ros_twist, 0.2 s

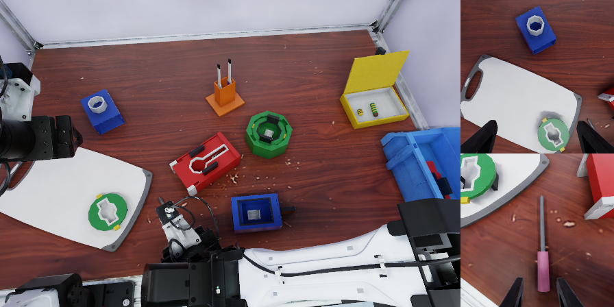R 101 100 43, 52 36 -77, 49 -87 -8, 33. L 273 308 196, 47 0 -88, 1 -100 0, 85. Camera 10 11 617, 44 -5 -90, -9 -100 0

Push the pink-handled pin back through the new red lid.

right_twist: {linear: {x: 0.009, y: 0.010, z: -0.038}, angular: {x: -0.08, y: -0.03, z: -0.02}}
right_gripper: {position: 0.032}
left_twist: {linear: {x: 0.000, y: 0.000, z: 0.000}, angular: {x: 0.00, y: 0.00, z: 0.00}}
left_gripper: {position: 0.086}
